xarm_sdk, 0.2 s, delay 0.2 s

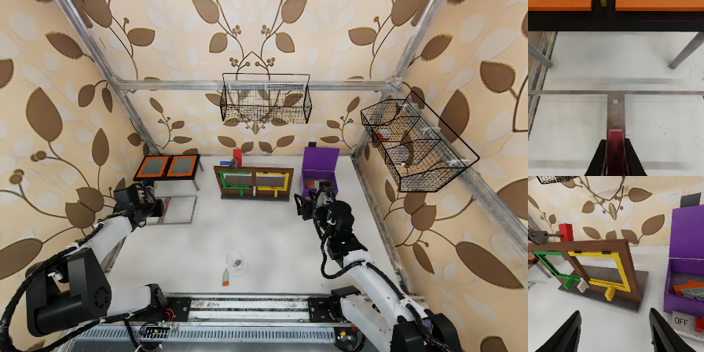R 339 -200 201, 88 42 -21, 36 -90 -26, 62. L 362 394 100, 69 3 -72, 4 -100 -1, 14. Camera -55 -54 801, 63 0 -78, 0 -100 0
right.set_servo_cartesian([339.2, -200.3, 200.8, -129.3, -70.6, -27.2])
right.set_gripper_position(534)
left.set_servo_cartesian([361.6, 394.0, 100.0, -179.3, -43.8, 1.7])
left.set_gripper_position(122)

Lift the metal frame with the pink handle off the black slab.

right.set_servo_cartesian([339.2, -200.1, 201.0, -129.2, -70.6, -27.2])
right.set_gripper_position(535)
left.set_servo_cartesian([360.2, 391.5, 65.9, -179.4, -44.0, 1.9])
left.set_gripper_position(0)
